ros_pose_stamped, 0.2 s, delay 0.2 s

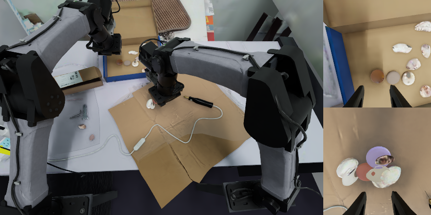R 336 -41 33, 0 1 -100, 51 -86 0, 40. L 561 151 67, 37 -11 -92, -10 -99 8, 40. Camera 61 7 564, 42 -6 -90, -7 -100 3
right_pose: {position: {x: 0.3364, y: -0.0411, z: 0.0332}, orientation: {x: -0.965, y: -0.262, z: -0.003, w: 0.003}}
right_gripper: {position: 0.0399}
left_pose: {position: {x: 0.5615, y: 0.1507, z: 0.0670}, orientation: {x: 0.980, y: -0.040, z: 0.188, w: 0.048}}
left_gripper: {position: 0.0401}

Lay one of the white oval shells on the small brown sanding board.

right_pose: {position: {x: 0.3375, y: -0.0411, z: 0.0302}, orientation: {x: -0.966, y: -0.258, z: -0.004, w: 0.003}}
right_gripper: {position: 0.0394}
left_pose: {position: {x: 0.5543, y: 0.1526, z: 0.1037}, orientation: {x: 0.978, y: -0.040, z: 0.197, w: 0.052}}
left_gripper: {position: 0.0389}
